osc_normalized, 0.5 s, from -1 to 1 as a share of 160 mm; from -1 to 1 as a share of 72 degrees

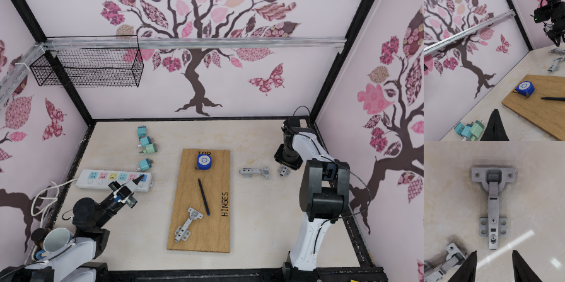R 416 -366 70, 19 -14 -97, -57 -82 1, 42. L 286 182 207, 75 -65 9, -52 -68 -51, 0. Camera -118 -52 883, 63 0 -77, -2 -100 -1

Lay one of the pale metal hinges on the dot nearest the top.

[0.042, -0.031, -0.213, 0.000, -0.005, -0.005, 0.10, 0.000, 0.000, 0.000, 0.000, 0.000, 0.000, 1.00]
